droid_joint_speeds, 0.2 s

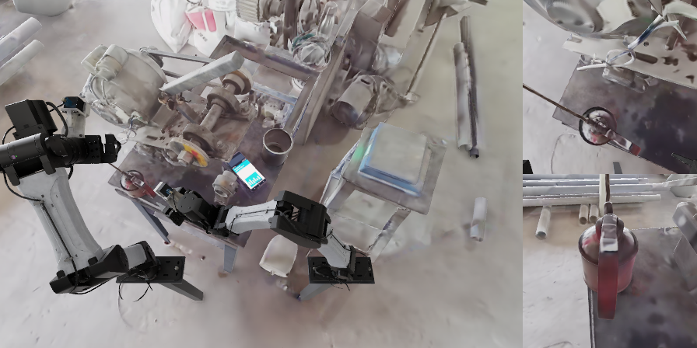R joints 76 121 75 28 15 3, 193 256 141, 49 82 -30, 86 -50 2, 50. L joints 24 70 105 -88 16 19, 238 368 366, 63 -1 -78, 0 -100 1, 95. Camera -171 -41 978, 48 -1 -88, 0 -100 1

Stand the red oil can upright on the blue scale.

[-0.03, 0.09, 0.10, 0.02, 0.00, -0.02, 0.48, 0.00, 0.00, 0.00, 0.00, 0.00, 0.00, 0.00]
